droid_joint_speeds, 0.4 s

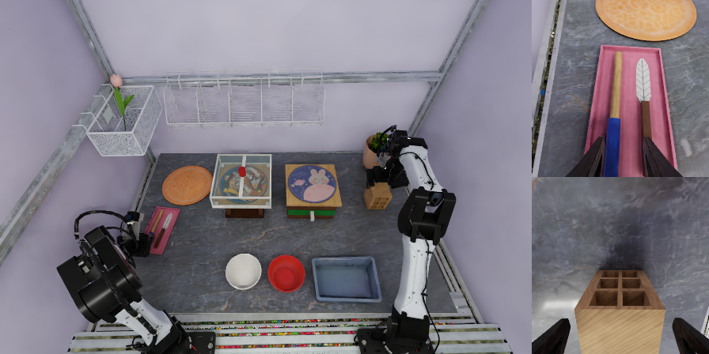R joints -10 140 135 -77 -2 -9, 499 -387 89, 14 1 -99, -3 -100 -1, 93. L joints 43 98 41 2 38 37, 330 472 43, 74 -14 -66, -13 -99 6, 35. Camera -113 52 887, 64 0 -77, -2 -100 -1

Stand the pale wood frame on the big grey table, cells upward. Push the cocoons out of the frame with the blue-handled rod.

[0.00, 0.12, 0.09, -0.04, 0.00, 0.00, 0.00, 0.01, 0.14, -0.02, 0.18, 0.03, 0.01, 0.63]
